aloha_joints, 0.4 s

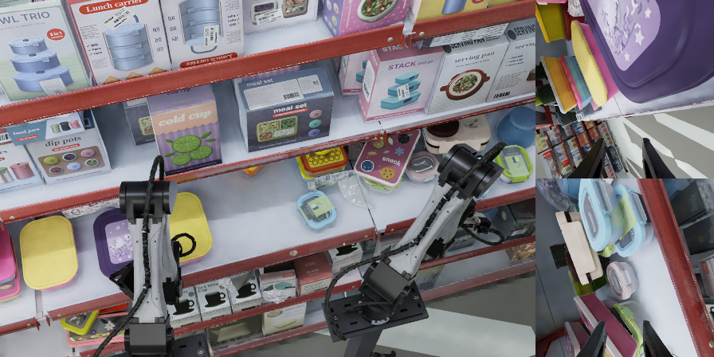R joints -56 138 29 72 -21 76, 257 -510 119, 71 -42 -57, -48 31 -82, 34. L joints -14 145 21 62 -50 41, 259 300 90, 48 67 -57, -41 -40 -82, 35. Camera -423 113 1562, 50 -13 -85, -25 -97 0
[-0.241, 2.528, 0.371, 1.076, -0.874, 0.712, 0.37, -0.984, 2.414, 0.499, 1.264, -0.364, 1.323, 0.36]

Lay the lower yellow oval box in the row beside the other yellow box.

[0.107, 2.552, 0.343, 1.418, -0.505, 1.109, 0.38, -0.882, 2.464, 0.576, 1.294, -0.033, 1.552, 0.37]
